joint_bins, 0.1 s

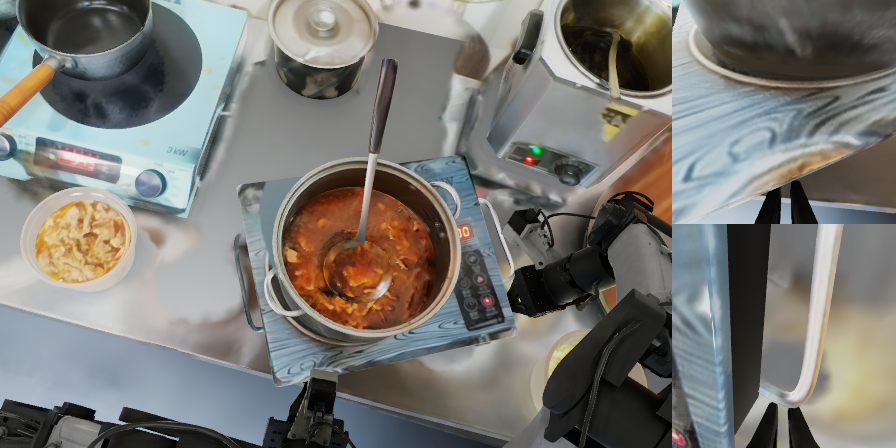R joints -21 117 84 -66 -13 -51, 331 -309 43, -8 28 -96, 48 -83 -28, 10. L joints -93 118 54 -39 -63 -103, 144 -47 24, 90 6 -43, 5 -100 -3, 9. Camera 11 6 872, 41 -4 -91, 21 -97 13

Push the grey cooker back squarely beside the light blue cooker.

130 127 124 128 134 134 28 125 127 125 120 120 127 25
